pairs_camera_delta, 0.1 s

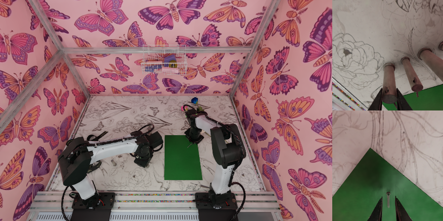R 162 196 938, 0 63 78, 66 58 -47, 18. L -109 283 824, 0 63 77, 45 -69 56, 19. Camera 882, -1 -63 -78

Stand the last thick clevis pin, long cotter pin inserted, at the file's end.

R: position x=+0 y=+2 z=+3 rotation rx=-0.3 ry=-0.2 rz=-0.1 grip=-1 | L: position x=+1 y=+2 z=+2 rotation rx=+0.2 ry=+0.1 rz=+0.1 grip=-19
